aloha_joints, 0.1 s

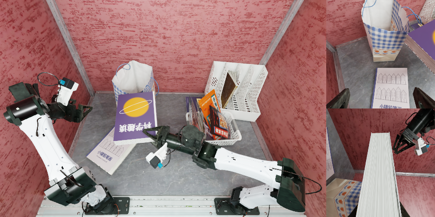R joints 61 80 58 20 -10 -92, 203 117 324, 34 94 -5, -2 6 100, 36. L joints 38 84 110 -84 48 50, 301 390 378, 74 -35 -58, -42 -91 1, 85. Camera -132 62 885, 64 -1 -77, 0 -100 2
[0.671, 1.462, 1.920, -1.468, 0.834, 0.870, 0.91, 1.059, 1.396, 1.007, 0.344, -0.177, -1.607, 0.38]

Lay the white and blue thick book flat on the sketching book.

[0.671, 1.462, 1.920, -1.468, 0.835, 0.870, 0.91, 1.128, 1.521, 0.961, 0.633, -0.052, -1.618, 0.00]
